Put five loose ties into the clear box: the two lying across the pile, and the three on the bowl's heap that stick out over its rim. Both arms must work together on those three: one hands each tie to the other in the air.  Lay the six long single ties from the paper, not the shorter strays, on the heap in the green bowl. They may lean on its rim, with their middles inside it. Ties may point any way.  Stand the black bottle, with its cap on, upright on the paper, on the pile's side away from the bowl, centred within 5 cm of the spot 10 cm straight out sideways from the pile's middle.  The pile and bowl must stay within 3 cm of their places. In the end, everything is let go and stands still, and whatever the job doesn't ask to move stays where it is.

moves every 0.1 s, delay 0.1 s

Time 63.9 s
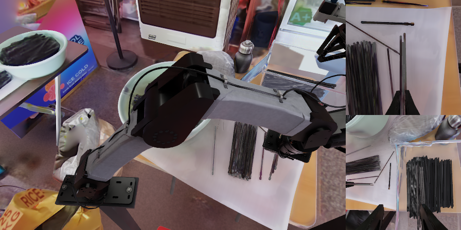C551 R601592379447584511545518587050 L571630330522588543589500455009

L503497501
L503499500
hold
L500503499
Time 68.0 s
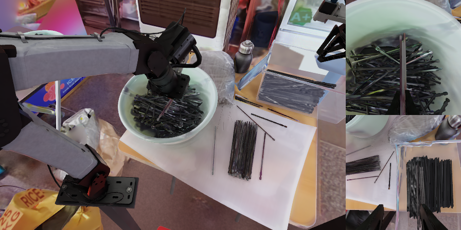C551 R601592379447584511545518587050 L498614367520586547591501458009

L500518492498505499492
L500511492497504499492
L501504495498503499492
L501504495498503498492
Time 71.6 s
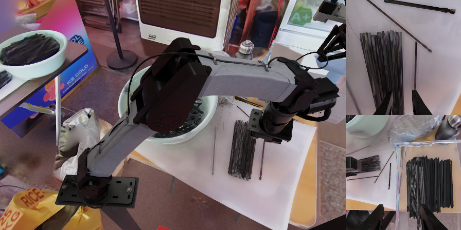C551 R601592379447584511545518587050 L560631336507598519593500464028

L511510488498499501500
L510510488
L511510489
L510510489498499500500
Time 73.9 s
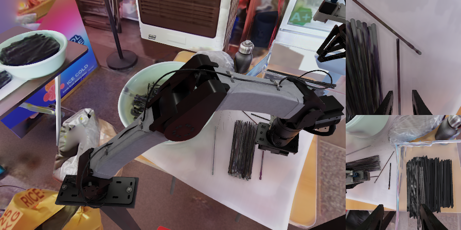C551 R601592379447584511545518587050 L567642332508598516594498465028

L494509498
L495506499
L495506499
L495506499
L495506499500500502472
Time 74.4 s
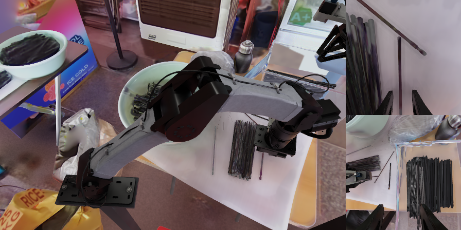C551 R601592379447584511545518587050 L566644332507599516594499465028

L495506499500501502472
L497506498499501501492
L497506497
L496506498
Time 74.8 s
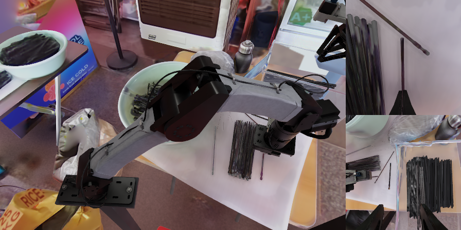C551 R601592379447584511545518587050 L566644333506598517594500466003

L497506498
L496492498
L495478498
L484461502
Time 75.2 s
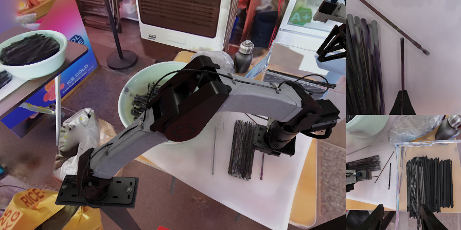C551 R601592379447584511545518587050 L565644333505598516594501466003

L478444507
L468434513501501495498
L461429520502501493498
L454433525502501494498
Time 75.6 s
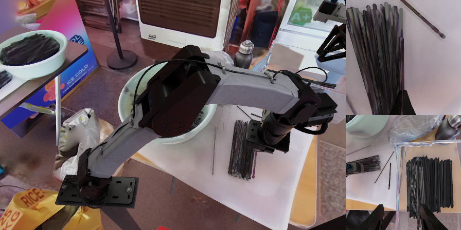C551 R601592379447584511545518587050 L556635332502599514594503465003

L450441525502501496498
L448446522501502498498
L448448521501503498498
L448447521502503497498
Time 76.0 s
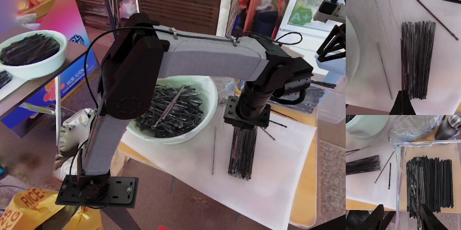C551 R601592379447584511545518587050 L540619339503599514594502467003

L448447520502503496498
L451450518502504496498
L454454517502504497498
L469468511502504498498
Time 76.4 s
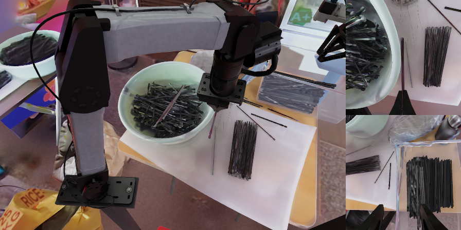C551 R601592379447584511545518587050 L524606345504599514595501468003

L483480506502504498498
L492488501502504498498
L493490501501503498498
L493489501
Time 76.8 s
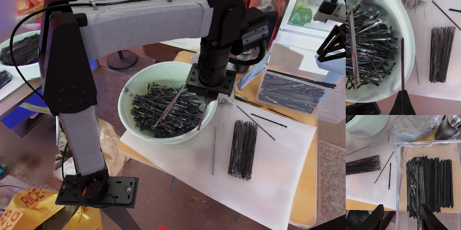C551 R601592379447584511545518587050 L520602347504599514594501466003

L494487502502501497498
L495489502
L496493501
L497498501
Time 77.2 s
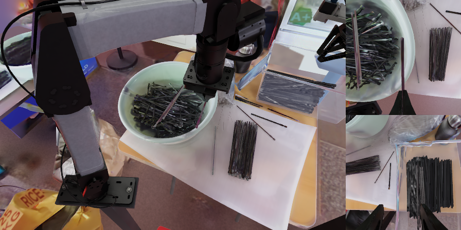C551 R601592379447584511545518587050 L519599347507599515594499465003

L498500500
hold
hold
hold
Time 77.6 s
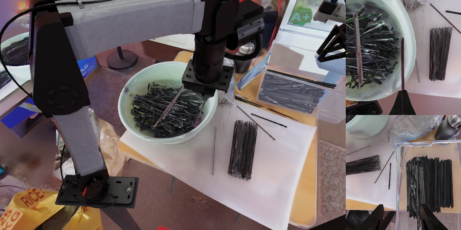C551 R601592379447584511545518587050 L518599347507599515594499465003

L490505509
L480509517
L473512523
L473511524
L474512523500503499498
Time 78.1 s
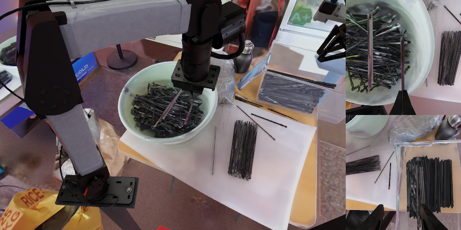C551 R601592379447584511545518587050 L510603353505599516595501468003

L474512523500504499498
L474513523500505500498
L474513523500505499498
L475514523500505499498
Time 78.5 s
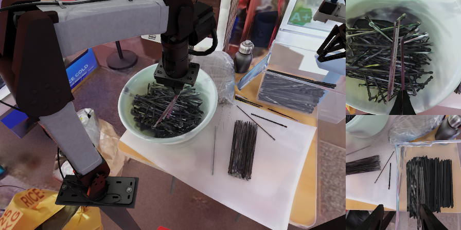C551 R601592379447584511545518587050 L500607361504599516595502469003

L475515522500505499498
L479519519499505499498
L482522517499505498498
L492524509499504498498
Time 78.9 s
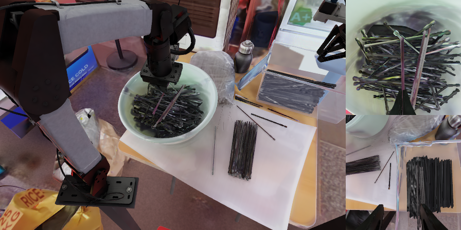C551 R601592379447584511545518587050 L490613369504599516595502468003

L499525503499504499498
L504517499499503499498
L504509500
L505504501
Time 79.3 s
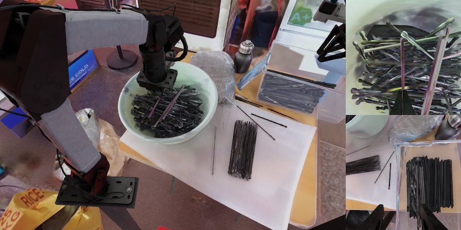C551 R601592379447584511545518587050 L487619370504599516594501466003

L505504501
L505503501499501498516
L505502501499501498516
L506487496499501499511
